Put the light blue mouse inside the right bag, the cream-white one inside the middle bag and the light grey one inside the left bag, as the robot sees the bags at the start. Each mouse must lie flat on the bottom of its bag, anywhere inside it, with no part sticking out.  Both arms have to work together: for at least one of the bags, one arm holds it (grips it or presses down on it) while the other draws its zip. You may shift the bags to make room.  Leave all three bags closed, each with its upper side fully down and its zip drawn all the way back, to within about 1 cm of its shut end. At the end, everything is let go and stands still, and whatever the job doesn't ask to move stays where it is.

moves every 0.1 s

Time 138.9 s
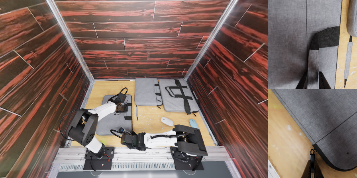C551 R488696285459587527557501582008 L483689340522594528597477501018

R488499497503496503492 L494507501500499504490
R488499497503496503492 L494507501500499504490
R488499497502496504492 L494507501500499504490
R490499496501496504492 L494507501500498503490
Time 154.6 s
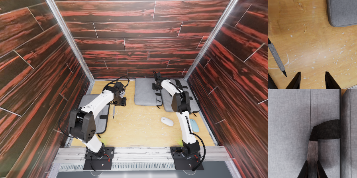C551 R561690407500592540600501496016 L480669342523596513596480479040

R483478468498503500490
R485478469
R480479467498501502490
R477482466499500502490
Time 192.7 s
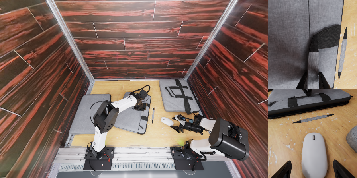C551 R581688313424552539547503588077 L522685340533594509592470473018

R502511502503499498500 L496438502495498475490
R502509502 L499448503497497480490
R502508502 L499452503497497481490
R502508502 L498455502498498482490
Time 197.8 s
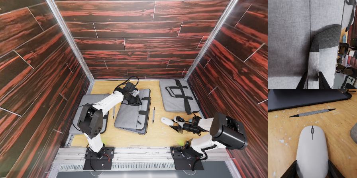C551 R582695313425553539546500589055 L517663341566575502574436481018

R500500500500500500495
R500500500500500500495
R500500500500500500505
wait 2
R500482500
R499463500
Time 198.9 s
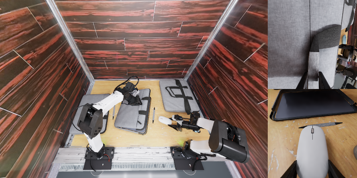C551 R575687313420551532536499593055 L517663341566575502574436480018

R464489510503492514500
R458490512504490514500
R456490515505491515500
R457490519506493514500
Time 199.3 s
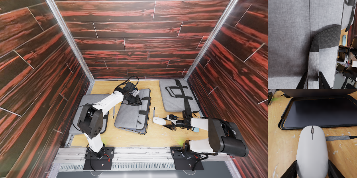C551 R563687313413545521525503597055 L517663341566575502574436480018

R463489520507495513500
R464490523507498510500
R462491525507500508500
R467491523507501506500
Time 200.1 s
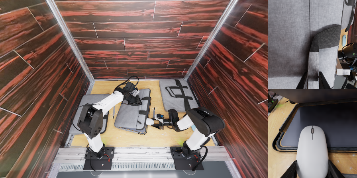C551 R540693315408539511516509598055 L517663341566575502574436480018

R466484530510505504500
R470485526510504504500
R471486525509504504500
R475489523508505504500
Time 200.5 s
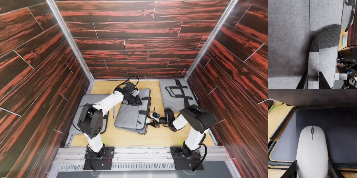C551 R531693319408538514518506598055 L517663341566575503574436480018

R476490522507504503500
R477492519506503503500
R481493517505504503500
R482492517506503504500
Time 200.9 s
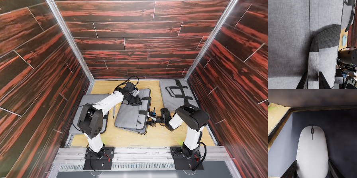C551 R525694321409537515518505598055 L517663341566575503574436479017

R486491514505503503500
R488492513504503503500
R489493511504503503500
R487494511504502503500
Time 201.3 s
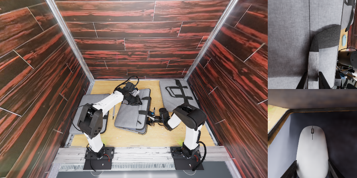C551 R522694323408537517519503598055 L517663341566575503574436479017

R487495511504502503500
R487496510503502502500
R490496509502502502500
R493496508502502502500
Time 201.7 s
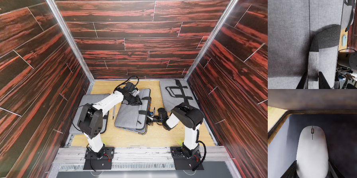C551 R520694324408536517519502598055 L517663341566575503574436479017

R495496507501502502500
R495496507501502502500
R495496507
R495496507
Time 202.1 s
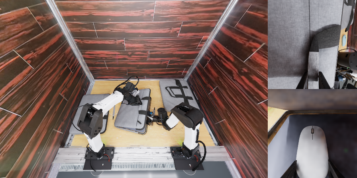C551 R520694324408536518519502598055 L517663341566575503574436479017

R495496506
R496496505
R498497503
R498497502
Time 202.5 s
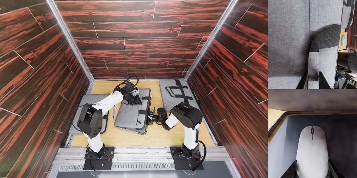C551 R519694325408535519521502598055 L516662342566575503574436479017

R499497502 L500502499
R499497501
R499497501
R499497501
R499497501
R499497501
R499497501
R499497501
R499498501
R499498501
R499498501
R499498500
R500498501
R500498501
R500498500
R500498500
R500498500
R500498500
R500498500
R500498500
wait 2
R500496500501500500521
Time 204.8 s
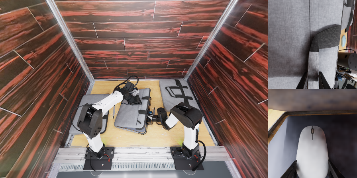C551 R519694325408535519521502598058 L516662342566575503574436480017

R500495500501500500521
R509490498501500500513
R517485496
R527479493
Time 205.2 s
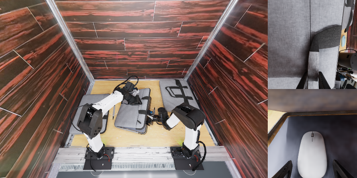C551 R520692325408535519522503598075 L517662342566575503574435480017

R533478490
R536482485500497499500
R535490481498496498500
R533502476493496496500
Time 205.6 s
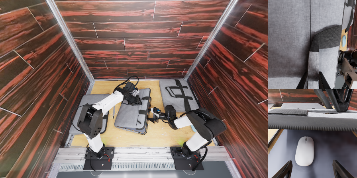C551 R531679327408529525524493597075 L517662342566575503574436480017

R525512475490496496500
R521518475489496496500
R519521477489496496500
R519520479490497496500
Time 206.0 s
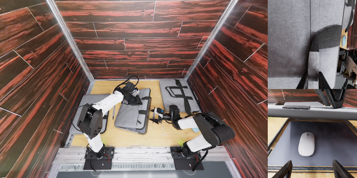C551 R536679325407530523523495597075 L517662342566575503574436480017

R517517480491497497500
R515516480492497497500
R513516480491498498500
R513515480491498498500
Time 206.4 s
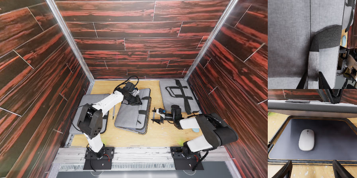C551 R541680324408531523522494597075 L517662342566575503574436480017

R513515480491498498500
R511514481492498498500
R507514481492498499500
R505513481491498499500
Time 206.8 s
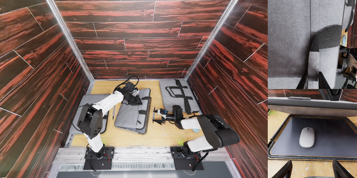C551 R543680324408532522522494597075 L517662342566575503574436480017

R504513483491499499500
R504512484491499499500
R504512485492499499500
R504512485492499499500
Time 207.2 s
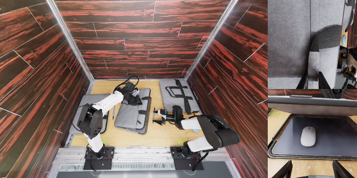C551 R543681322408532521521496598075 L517662341566575503574436479017

R503510487492499499500
R502507491494499499500
R501503495497500500500
R500502497
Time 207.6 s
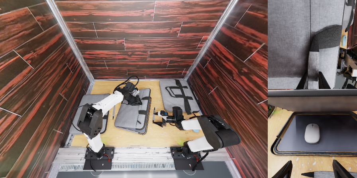C551 R544683319408534519520501598075 L517662341566575503574436479017

hold
hold
R499498502
R499498502
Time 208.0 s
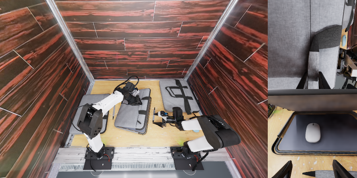C551 R544683319408534519520501598075 L517662341566575503574436479017

R500499502
hold
hold
hold
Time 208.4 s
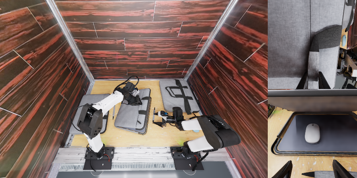C551 R544683319408534519520501598075 L517662341566575503574436479017

R505499514498501496500 L502502499500500501490
R510497528497502492500 L503504499500500502490
R515495541497502489500 L504506500501499504490
R512500528497502490500 L503506500501499504490
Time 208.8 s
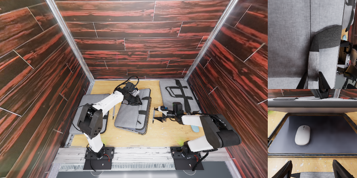C551 R546678330410537522523498597075 L517663341565576503575437479017

R514508522494502488500 L505510500501499506490
R515515520491502487500 L506512501501498507490
R518510532492502485500 L507515501502498508490
R515507525495502488500 L505512501501498507490
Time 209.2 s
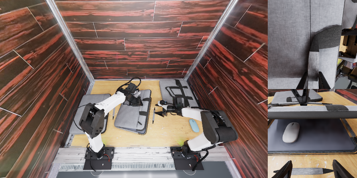C551 R549678341414545523525499597075 L519666341561579504578441478017

R516508522494502487500 L505513502502498507490
R517511522492502486500 L506514502502498509490
R519508533492503485500 L507517502502498510490
R516507525494502488500 L505514503502497508490
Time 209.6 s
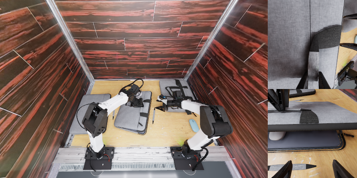C551 R553677351420554524527499596075 L521670340555584504582448476017

R514509522493502487500 L504513503502497508490
R514511523492502486500 L504514503502497509490
R515508534492503485500 L505517503503497510490
R512507524494502488500 L503513504502497508490
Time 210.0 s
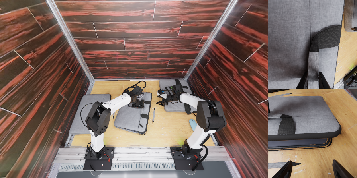C551 R556676363426563524530499595075 L522675339548588505586455475017

R506510522496496489495 L503514504503496509490
R501514523498491489495 L504517504503496511490
R499514524499490490491 L503516504503496510490
R493514523501487491490 L503517504503496511490
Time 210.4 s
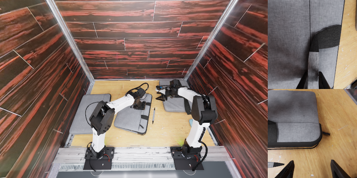C551 R557677373430568522525495597065 L523681339540592507589464473017

R484514520502482492490 L502516505503496510490
R484513517502483494490 L502514505503496509490
R483515516502483494490 L501513505503496509490
R485515511501484494490 L501510505503496507490
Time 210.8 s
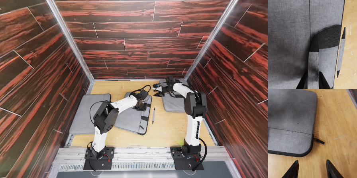C551 R551679383430569516510488599050 L524686339531595509592472473017

R485513514502484494490 L500509505503496507490
R488513506500487495490 L500506505502496505490
R491516501499489495490 L500504505502496504490
R494519498497491495490 L500503505502496503490
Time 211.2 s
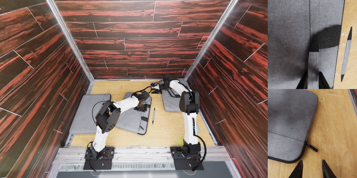C551 R547679388430570512499483599036 L524688339527596510593476472017

R495519500498492495490 L500503505502496503490
R495519499498493496491 L500503505502496503490
R496518497497493496495 L500503505502496503490
R496517498498494496500 L500504505502496503490
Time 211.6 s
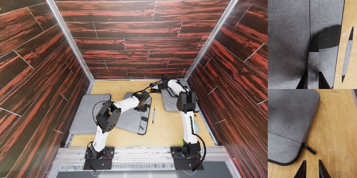C551 R545682391430571509493481598024 L524689339526596510593477472017

R496516499498494496500 L500504505502496503490
R496517497498494496500 L500505505502496503490
R497515497497495496500 L500505505502496504490
R499515494496496497500 L500505505502496503490
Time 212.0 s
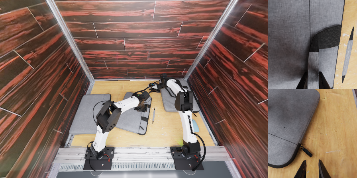C551 R544683393430571508490479597024 L525689339526596510593477472017

R500513493496497497500 L499505505502496503490
R501512492496498497500 L499505504502496503490
R501511493497498497500 L499505504502496503490
R501511493497498497500 L499505504502496503490
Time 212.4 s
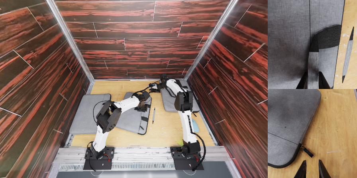C551 R544684392431572507489480597024 L525689339526596510593477473017

R500511494497498497500 L499505504502496503490
R500509495498499498500 L499504504502497503490
R500504497 L498504503502498502490
L497504503501498502490
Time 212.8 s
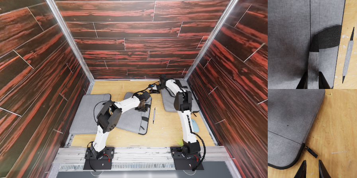C551 R544687391432573504487483598024 L525689339525596510594478474017

L497504503
L497504503
L497504503
R500497501 L497504503
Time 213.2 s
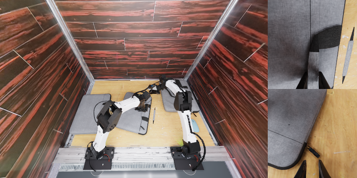C551 R544688390432574503487484598024 L525689339525596511594478474017

R500495502 L497504503
R500495501 L497504503
R500495501 L497504503
R500495501 L497504503
R500494502 L497504503
R500494502 L497504503
R495498505505493499504 L497504503
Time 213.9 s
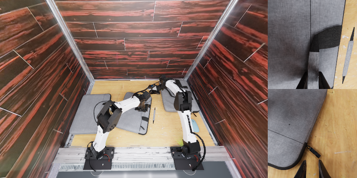C551 R544688390432574503486484598025 L525689339525596511594478475017

R491501507510487497500 L497504503
R489505508512485496505 L497504503
R490522500508485495500 L497504503
R493533495504487494500 L497504503
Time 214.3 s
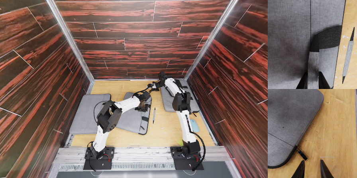C551 R540683394433574507474468591030 L525689339525596511594478475017

R495533497505488495500 L497504503
R498530499503491496500 L497504503
R498527500500494497500 L497504503
R499526500498497497500 L497504503
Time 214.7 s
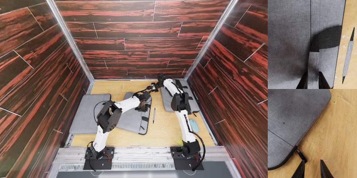C551 R539686395434575506466464587030 L525689339525596511594478475017

R499527497496498498500 L497504503
R500528495495499498500 L497504503
R499529496496499498500 L497504503
R500531496495499498500 L497504503
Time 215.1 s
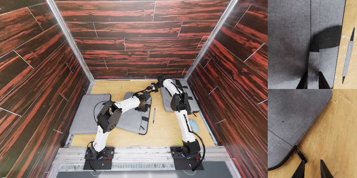C551 R539687395435576506465464587030 L525689339525596511594478475017

R500530495495499498500 L497504503
R500528495495499499500 L497504503
R499525496496499499500 L497504503
R499524495496499499500 L497504503
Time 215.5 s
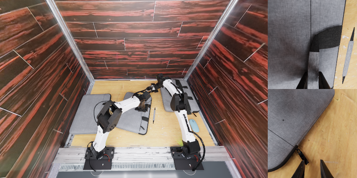C551 R539689395435576505465464587030 L525689339525596511594478475017

R499524495496499499500 L497504503
R500523495495499499500 L497504503
R499519496496499499500 L497504503
R500513498 L497504503
